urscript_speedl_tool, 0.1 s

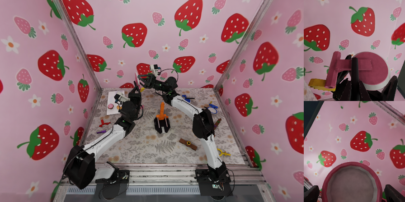R -78 483 565, -94 -34 10, -21 77 60, 96. L -93 517 518, 6 -18 98, 5 -98 -18, 12. Camera 886, -1 78 63, 100 1 0

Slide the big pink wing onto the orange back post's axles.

speedl(in_tool([0.003, -0.003, -0.001, 0.00, 0.00, 0.00]), a=5) # right
rq_move(0) # right
speedl(in_tool([-0.005, 0.001, 0.000, 0.00, 0.00, 0.00]), a=5) # left
rq_move(255) # left
